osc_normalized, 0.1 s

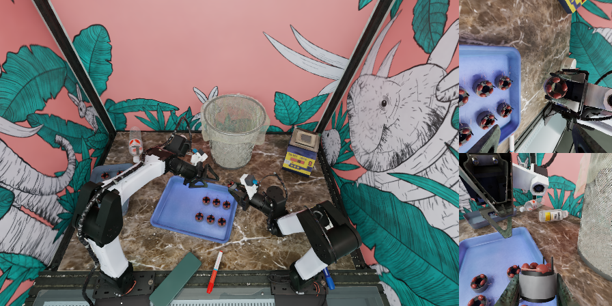R 314 -74 142, 58 81 -12, 81 -59 -7, 34. L 321 18 173, -6 -79 -62, -9 -61 79, 70. Camera -125 -23 900, 63 -4 -77, -1 -100 4

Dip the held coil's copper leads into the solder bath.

[0.003, 0.081, 0.000, -0.042, -0.021, 0.068, 0.51, 0.000, 0.000, 0.000, 0.000, 0.000, 0.000, -0.54]
